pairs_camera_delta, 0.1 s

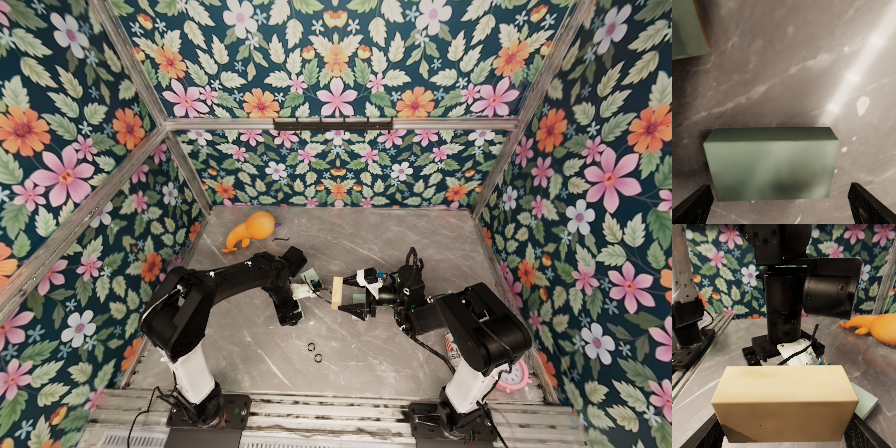R 21 194 762, -99 -1 11, 8 -73 68, 75. L -147 271 866, 7 68 73, 39 66 -64, 92. Camera 853, -3 -67 -74

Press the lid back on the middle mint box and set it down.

R: position x=+0 y=+0 z=+0 grip=-3 | L: position x=+6 y=-5 z=+9 rotation rx=+1.8 ry=+0.9 rz=-0.9 grip=+1
